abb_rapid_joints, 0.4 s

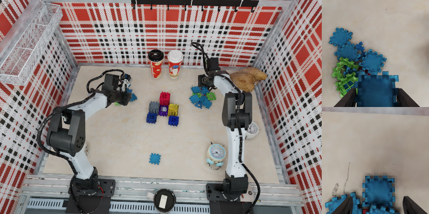R joints 6 139 114 -32 2 3, 597 -240 45, 55 3 -83, 6 -100 0, 62. L joints -11 100 65 -15 7 13, 444 198 97, 60 -24 -77, -42 -90 -5, 49. Camera -169 -8 942, 54 2 -84, 4 -100 0
T_ROB_R: MoveAbsJ [6.3,138.5,114.0,-31.7,1.9,2.6], vmax, fine, tool0;
T_ROB_R: g_MoveTo 62.3;
T_ROB_L: MoveAbsJ [-10.5,100.5,65.1,-14.9,6.9,13.1], vmax, fine, tool0;
T_ROB_L: g_MoveTo 48.8;

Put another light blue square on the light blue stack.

T_ROB_R: MoveAbsJ [6.1,141.0,114.7,-28.7,1.9,2.3], vmax, fine, tool0;
T_ROB_R: g_MoveTo 63.3;
T_ROB_L: MoveAbsJ [-10.4,96.4,61.9,-15.0,9.8,16.2], vmax, fine, tool0;
T_ROB_L: g_MoveTo 36.4;
